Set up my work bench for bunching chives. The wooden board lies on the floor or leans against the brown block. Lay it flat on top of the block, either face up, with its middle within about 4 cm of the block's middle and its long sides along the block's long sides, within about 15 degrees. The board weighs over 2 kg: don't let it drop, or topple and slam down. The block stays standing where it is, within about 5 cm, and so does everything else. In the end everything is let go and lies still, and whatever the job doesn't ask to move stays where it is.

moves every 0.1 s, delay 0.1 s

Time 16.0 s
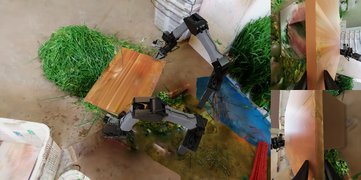C556 R536769504426548453521583551029 L479766387494545589522413545030

R502499498 L506500499
R502498498 L505499499
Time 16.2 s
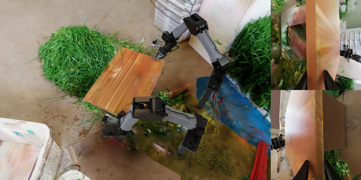C556 R536769504426548453521583551029 L479766387495545589522413545030

R502498498 L505499499
R502498498500499500540 L505500499500502500540
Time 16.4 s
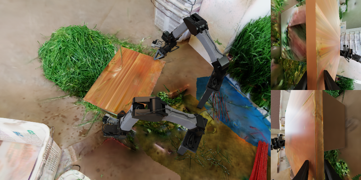C556 R536769504426548453521583551029 L479766387495545589522413545030

R502498498500499500540 L505499499500502500540
R502499498501499500523 L506497500502502500523
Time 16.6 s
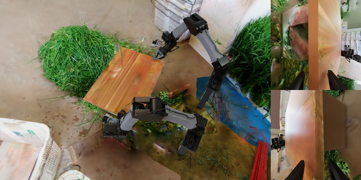C556 R536769503426548452522584550068 L479767387495548588521415548069

L505495501503502501500
L503494502504502502500
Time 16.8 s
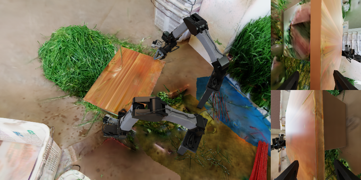C556 R536769503427548452522584550069 L480767387496548588521415548070

L502494502504502501500
L501494502504501501500
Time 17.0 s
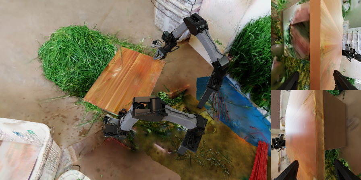C556 R536769503427548452521584550069 L480767387496548588522415547070

R506495504501500500511 L501491495503500500511
R511492508501500500511 L500489487503500501511
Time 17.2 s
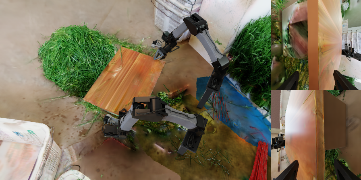C556 R536769503427548451521584551074 L480767387497546588522414546075

R523486512501500500505 L504485476502500500506
R532480517 L505480465
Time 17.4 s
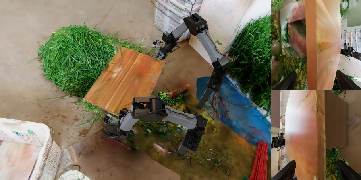C556 R538769502428548450521584550080 L482766385498546589522414545080

R546474519 L514476455
R554468518503501501500 L523472451
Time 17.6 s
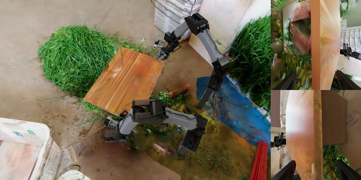C556 R545768504427547450522585548080 L483765378497545589521413545080

R551468510503500502500 L527471458
R545473502503498501500 L528472466500502503500
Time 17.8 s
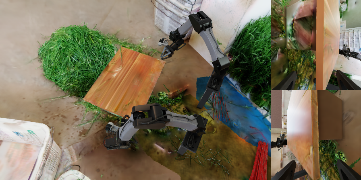C556 R553764507425546452521585549080 L486763370496544589520413544080

R529483497502497500500 L522478482499503502500
R516489496502497498500 L517485493499503500500
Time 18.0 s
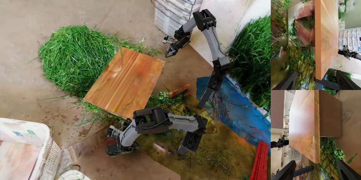C556 R559762507425545452520585549080 L489760365494543590522413543080

R508491498502498498500 L511490498498503499500
R505491500502498497500 L508491499
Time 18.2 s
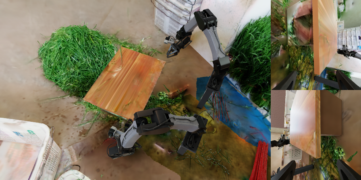C556 R560762506425545451519585549080 L490759365495543590523413543080

R504491502503499497500 L506492499
R504491503503499497500 L505492498
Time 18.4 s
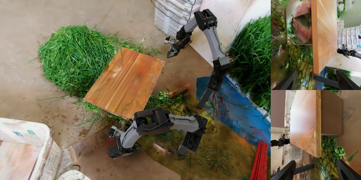C556 R560762506425545451519585549080 L491759365496543590523413543080

R503492503502499498500 L504493499
R502495502 L503496499
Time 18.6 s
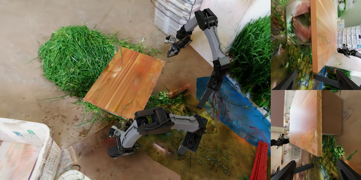C556 R560760507426547451519584551080 L491757365497544590523413544080

L502499499
L502501500
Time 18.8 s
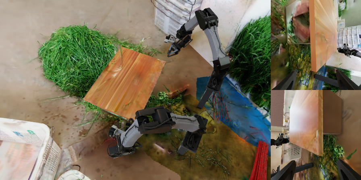C556 R561759506427547451520584550080 L491757365497545589523413544080

R500500502
R499500503
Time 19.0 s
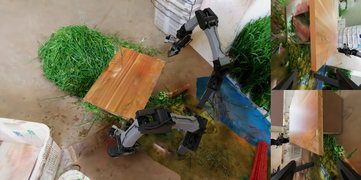C556 R561759506427547450520584550080 L492757365497545589523413544080

R499500503
R498500503
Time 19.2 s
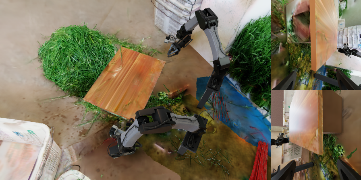C556 R561759506427547450520584550080 L492757365497545589523413544080

R498500503
R499501502
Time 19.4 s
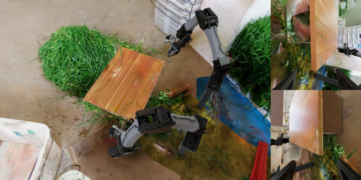C556 R561759506427547451520584551080 L492757365497545589523413544080

hold
hold
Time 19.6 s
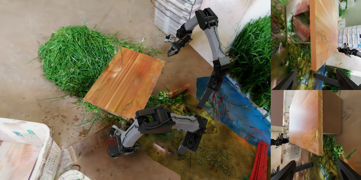C556 R561759507427548451520584551080 L492757365497545589523413544080

R500502499
hold
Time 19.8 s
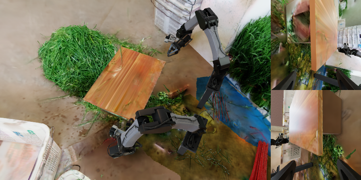C556 R561759507427548451520584551080 L492757365497545589523413544080

R500502499
hold
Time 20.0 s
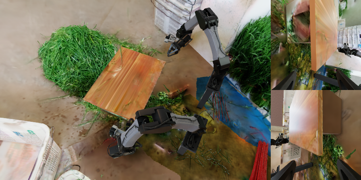C556 R561759507427548451520584551080 L492757365497545589523413544080

hold
hold
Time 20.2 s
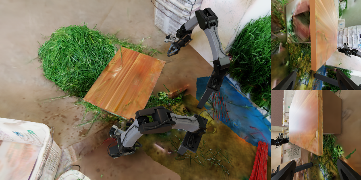C556 R561759507427548451520584551080 L492757365497545589523413544080

hold
hold
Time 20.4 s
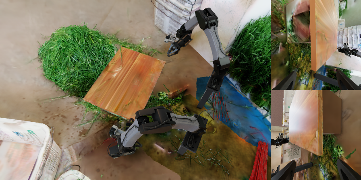C556 R561759507427548451520584551080 L492757365497545589523413544080

hold
hold
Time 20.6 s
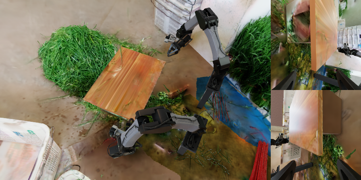C556 R561759507427548451520584551080 L492757365497545589522413544080

hold
hold
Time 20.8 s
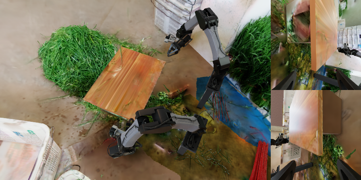C556 R561759507427548451520584551080 L492757365497545589522413544080

done
